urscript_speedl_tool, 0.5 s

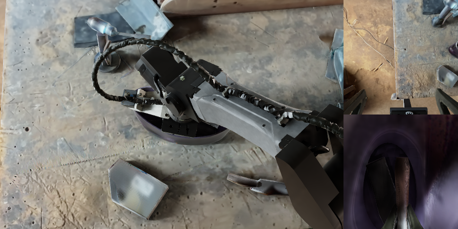R -2 824 362, -6 96 27, 19 -25 95, 14. L -348 561 250, -3 89 45, 100 0 8, 93. Camera 859, -2 92 40, 100 2 0

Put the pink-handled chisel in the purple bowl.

speedl(in_tool([-0.001, 0.000, 0.000, 0.00, 0.00, 0.00]), a=5) # right
rq_move(176) # right
speedl(in_tool([0.000, 0.000, 0.000, 0.00, 0.00, 0.00]), a=5) # left
rq_move(0) # left
